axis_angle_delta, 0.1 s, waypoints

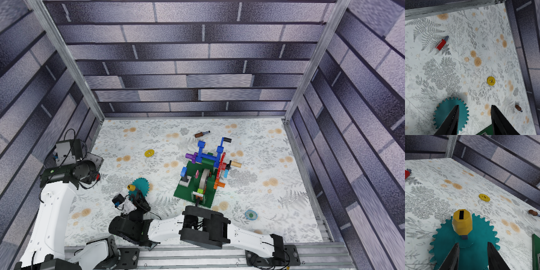R 225 246 75, 95 23 -22, 30 -85 42, 35. L 286 375 227, 60 14 -79, 77 -38 52, 40. Camera -115 -36 903, 63 -1 -78, -2 -100 0

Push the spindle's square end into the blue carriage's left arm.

right position: -0.6 0.8 -1.0; rotation: -0.29 0.34 0.89 2.3; gripper: 3.6
left position: 0.0 -0.1 -0.1; rotation: -0.59 -0.78 0.20 0.3; gripper: 4.1
